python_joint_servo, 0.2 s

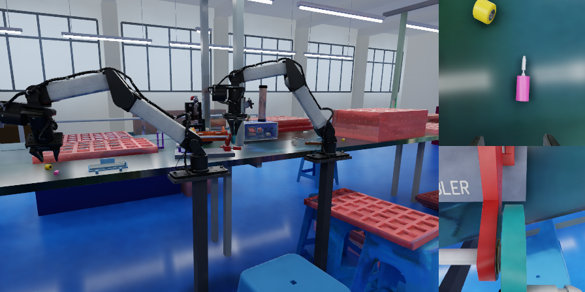R joints 62 124 114 -79 -1 79, 195 65 120, 0 2 -100, -29 -96 -2, 10. L joints 74 145 133 -71 29 76, 224 784 71, 50 -2 -86, -7 -100 -2, 40. Camera -882 649 288, 89 -42 -18, -43 -90 0
right.servo_j([1.089, 2.168, 1.993, -1.385, -0.013, 1.377])
right.gripper.move(0.010)
left.servo_j([1.284, 2.525, 2.326, -1.233, 0.511, 1.327])
left.gripper.move(0.040)

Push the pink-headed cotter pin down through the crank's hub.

right.gripper.move(0.000)
left.servo_j([1.259, 2.580, 2.293, -1.171, 0.537, 1.355])
left.gripper.move(0.041)
